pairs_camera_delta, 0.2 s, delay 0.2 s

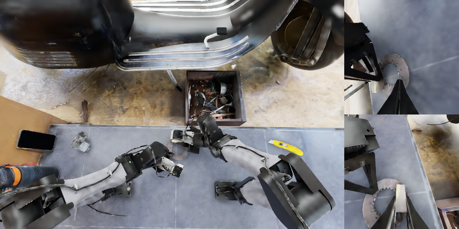R 32 116 753, -73 13 67, 13 -94 32, 18. L -3 174 741, 63 3 78, -32 92 22, 0. Camera 775, -1 -30 -95

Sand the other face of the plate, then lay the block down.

R: position x=+20 y=+4 z=+3 rotation rx=-3.3 ry=+2.8 rz=+1.0 grip=-13 | L: position x=-11 y=+8 z=+10 rotation rx=-1.8 ry=-3.2 rz=+0.6
